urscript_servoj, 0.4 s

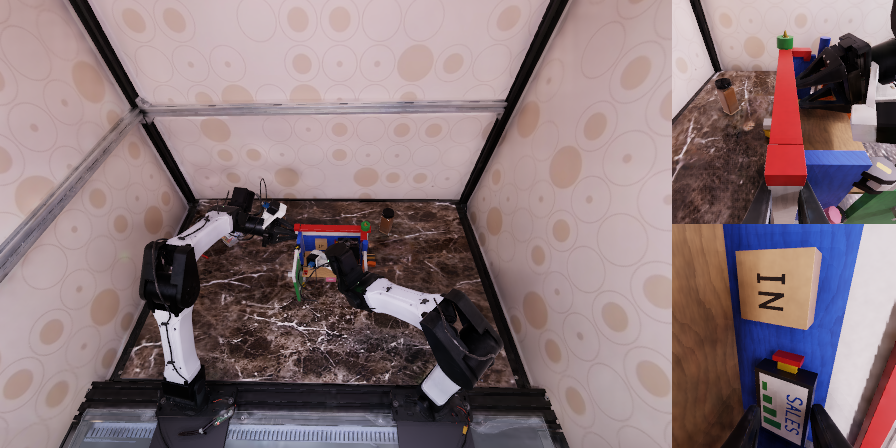R joints 43 92 52 10 37 -71, 390 -86 167, 91 2 -40, 40 2 91, 36. L joints -10 120 95 -39 73 63, 423 75 192, -2 -96 -26, -100 2 0, 20. Camera -121 -72 885, 64 2 -77, 2 -100 -1
servoj([0.7420, 1.6102, 0.9074, 0.1760, 0.6461, -1.2472]) # right
rq_move(159) # right
servoj([-0.1728, 2.0964, 1.6611, -0.6791, 1.2689, 1.0947]) # left
rq_move(201) # left

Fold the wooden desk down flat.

servoj([0.7265, 1.6351, 0.8990, 0.0788, 0.6774, -1.2289]) # right
rq_move(162) # right
servoj([-0.1712, 2.0853, 1.6396, -0.6428, 1.2600, 1.0657]) # left
rq_move(255) # left
